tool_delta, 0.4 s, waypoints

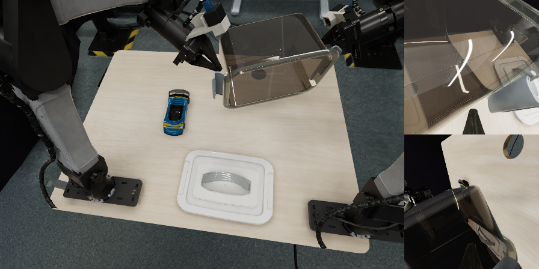R 245 370 405, -84 54 2, 53 83 -17, 0. L 12 372 368, 74 54 -39, -41 -9 -91, 0. Camera 556, -6 89 45, 100 6 0

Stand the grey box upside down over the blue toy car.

R484475508506496497500 L527488498505506513500
